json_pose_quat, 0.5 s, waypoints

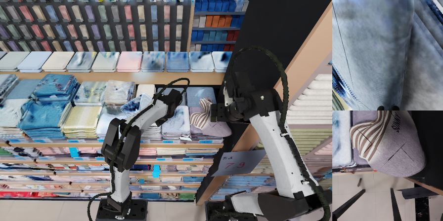R 281 -179 551, 48 -2 -88, -2 -100 1, 93. L 397 132 391, 43 48 -76, -56 -52 -65, 9. Camera -122 37 1072, 63 2 -77, 3 -100 0
{"right": {"position": [0.281, -0.179, 0.551], "rotation": [0.006, 0.969, -0.010, 0.247], "gripper": 0.093}, "left": {"position": [0.397, 0.132, 0.391], "rotation": [0.328, -0.865, 0.364, -0.113], "gripper": 0.009}}

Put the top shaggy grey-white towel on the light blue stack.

{"left": {"position": [0.399, 0.128, 0.411], "rotation": [0.320, -0.857, 0.389, -0.109], "gripper": 0.000}}
